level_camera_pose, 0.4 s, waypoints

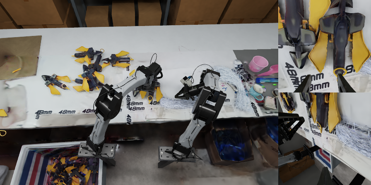R 239 845 455, -78 62 -1, 62 78 -7, 0. L 56 876 523, 4 97 23, 98 1 -21, 45. Camera 969, 1 87 49, 100 -1 0
R560711364422562499562578493000 L514719381504597523598501479045

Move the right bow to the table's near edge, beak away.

R560709365420560503560580497000 L526724385505597524598500480044
